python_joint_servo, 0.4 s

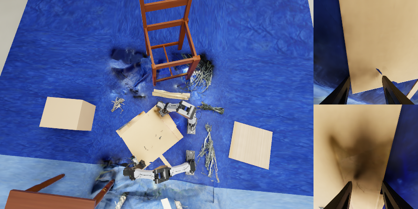R joints -21 110 46 -21 -8 26, 280 -264 18, 13 10 -99, -72 -67 -16, 56. L joints 11 152 122 -70 6 57, 449 246 20, -15 -14 -98, -71 -68 20, 63. Camera 331 -47 1403, 2 -21 -98, -100 -9 0
right.servo_j([-0.375, 1.926, 0.802, -0.365, -0.144, 0.454])
right.gripper.move(0.056)
left.servo_j([0.186, 2.652, 2.132, -1.224, 0.105, 1.000])
left.gripper.move(0.063)

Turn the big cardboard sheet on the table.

right.servo_j([-0.359, 1.952, 0.845, -0.342, -0.196, 0.440])
right.gripper.move(0.057)
left.servo_j([0.183, 2.649, 2.132, -1.241, 0.111, 0.990])
left.gripper.move(0.062)
